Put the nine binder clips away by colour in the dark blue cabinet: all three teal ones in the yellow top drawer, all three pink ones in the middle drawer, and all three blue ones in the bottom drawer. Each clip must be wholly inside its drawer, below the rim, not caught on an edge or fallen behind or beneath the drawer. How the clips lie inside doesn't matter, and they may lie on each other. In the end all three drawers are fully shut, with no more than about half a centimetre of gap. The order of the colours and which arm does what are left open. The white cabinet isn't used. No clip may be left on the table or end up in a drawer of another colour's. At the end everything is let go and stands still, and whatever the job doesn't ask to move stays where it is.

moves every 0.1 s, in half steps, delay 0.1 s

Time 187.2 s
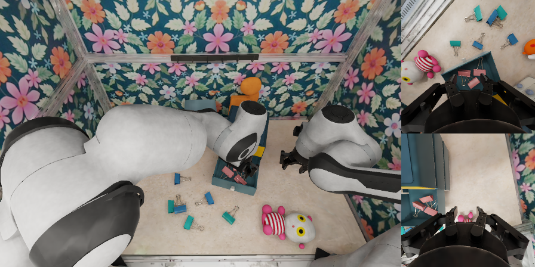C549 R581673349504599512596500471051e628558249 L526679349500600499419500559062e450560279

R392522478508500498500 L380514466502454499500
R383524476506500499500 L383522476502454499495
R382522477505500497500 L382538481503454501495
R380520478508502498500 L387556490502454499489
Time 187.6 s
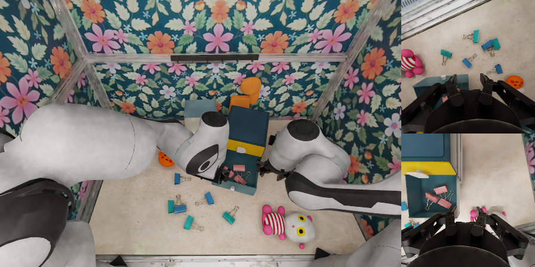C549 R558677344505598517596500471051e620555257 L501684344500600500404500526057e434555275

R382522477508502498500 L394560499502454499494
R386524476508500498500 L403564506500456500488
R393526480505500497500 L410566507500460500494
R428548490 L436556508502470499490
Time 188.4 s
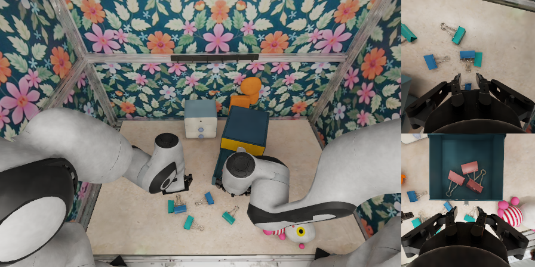C549 R529695338507597523596500471051e596555276 L473703345500600500401500483040e433555279

R498508505
hold
hold
hold
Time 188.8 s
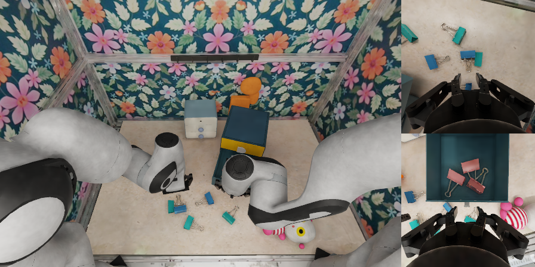C549 R529696338507597524596500471051e594556279 L474703345500600500401500483040e434556279

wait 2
R508500527510500497500 L498524501500498500500
R518500557519502494500 L497548499500496500500
R525502582527502492500 L497570502500496500500
R525502589529500491500 L500574500502494499500
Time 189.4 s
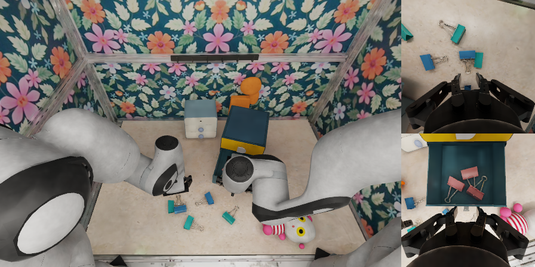C549 R532696348511593534596500471051e593557282 L473711344499600499402499481040e441558283

R525500589532500491500 L502558503
R525498589532500491500 L499546503
R524500585529500491500 L500522504500500500460
R522500581529500491500 L498510501500500500460
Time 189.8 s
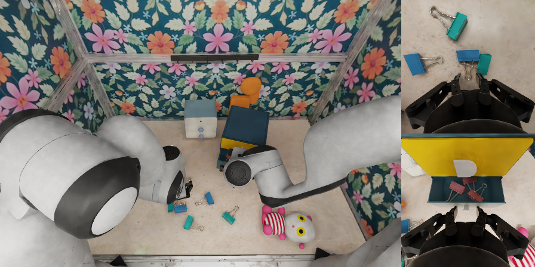C549 R538696366517582554596500471051e590559288 L473720345500600500402500479038e451562289

R515500560519500494500 L498504501500502500463
R509500541511500499500 L501500502500500500472
R507500528 L498482501500500500481
R509500529 L498462501500500500482
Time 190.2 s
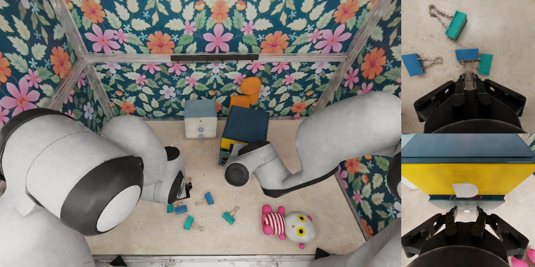C549 R540696376519576562596500470051e587561292 L473719345500600500402500479018e449561288

R505502518 L499436498500500500482
R501500506 L496426497500500500482
R496508489 L496436497
R493516474 L496450497
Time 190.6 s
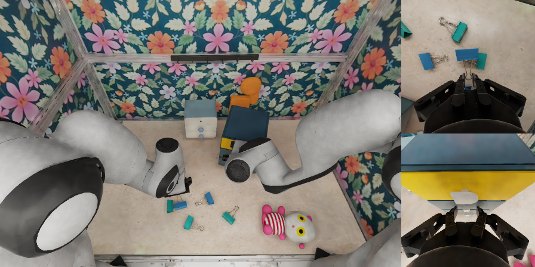C549 R541696377519576562596500471051e586562294 L473705345501600500402501479018e438557281

R494542481 L496478497
R498558497 L497494499
R501572511 L497504499
R501570511
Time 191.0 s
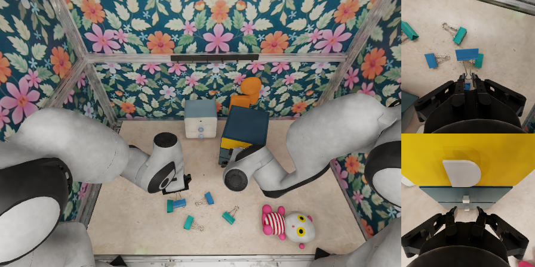C549 R540707375520576562595500470051e582565298 L473702345500600500402500479018e432555278

R500552509498498501492
R501540511498500501492
R499518510501500502460
R497506504501500502460
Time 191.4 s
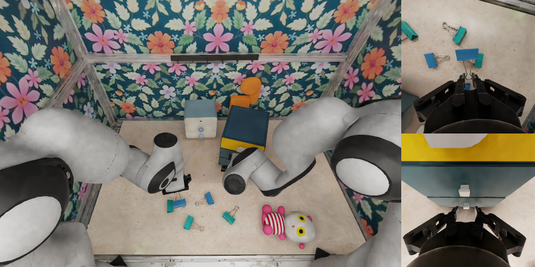C549 R541716376519577561596500471039e577570304 L473703345500600500402500479018e432555278

R499498498500500500461
R500498500500500500472
R502500499500500500481
R502500499500500500486
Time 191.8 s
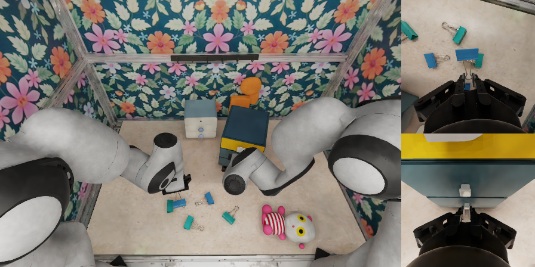C549 R541716376519577562596500471014e577570304 L473703345500600500402500479018e432555278

R493500474492500502486
R486500450482500505486
R480500427474500507490
R479500425473500508490
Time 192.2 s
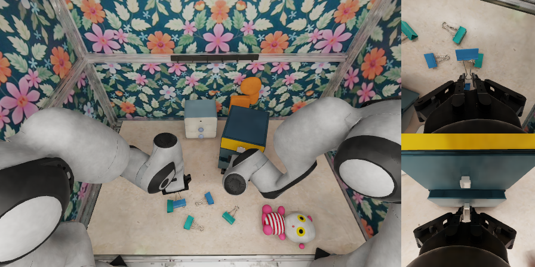C549 R538716368516583554596500471014e579568302 L473703345500600500402500479018e432555278

R478500423472500507490
R477500421472500507490
R477500421473500508490
R477500421473500508490
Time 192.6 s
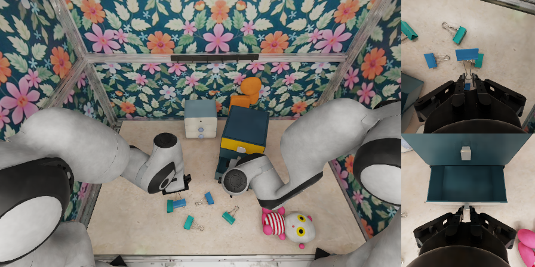C549 R533715352511592537596500470014e582565298 L473703345500600500402500479018e432555278

R480500431474500507490
R483502436478500505490
R492502465488500502490
R498502488
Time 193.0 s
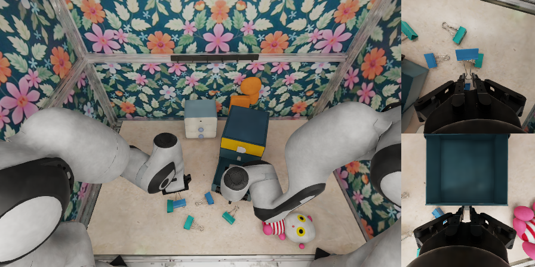C549 R529715340507597523596500470014e584563296 L473703345500600500402500479018e432555278

R504502503
R504502503
hold
hold
hold
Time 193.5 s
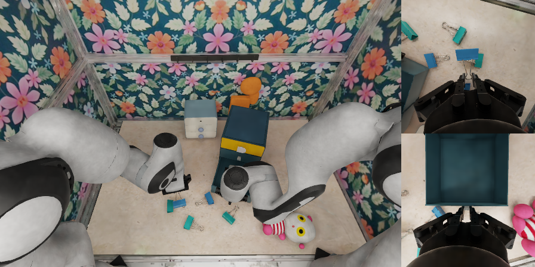C549 R529715340507597523596500470014e584563295 L473703345500600500402500479018e432555278

hold
hold
R500502500500500500537
R500500500500500500537
